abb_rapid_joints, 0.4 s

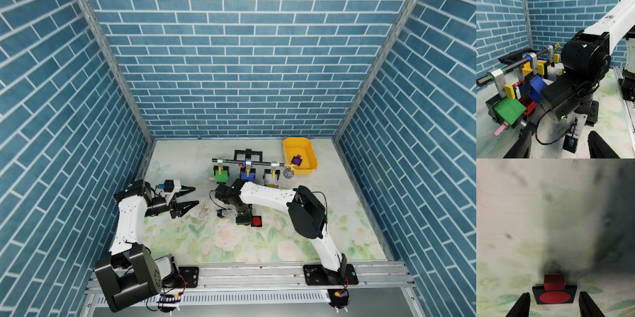R joints 58 125 100 -73 7 -30, 217 11 35, 0 -19 -98, 100 -2 1, 47. L joints 21 69 51 -77 83 95, 217 209 247, 33 -94 -12, -94 -34 1, 55. Camera -127 61 877, 64 -2 -77, -2 -100 1
T_ROB_R: MoveAbsJ [58.5,125.5,100.1,-73.3,6.5,-30.0], vmax, fine, tool0;
T_ROB_R: g_MoveTo 46.7;
T_ROB_L: MoveAbsJ [20.7,69.3,51.4,-77.5,82.9,95.2], vmax, fine, tool0;
T_ROB_L: g_MoveTo 54.7;

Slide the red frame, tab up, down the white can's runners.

T_ROB_R: MoveAbsJ [58.3,126.0,98.1,-71.8,6.8,-30.2], vmax, fine, tool0;
T_ROB_R: g_MoveTo 45.6;
T_ROB_L: g_MoveTo 54.6;
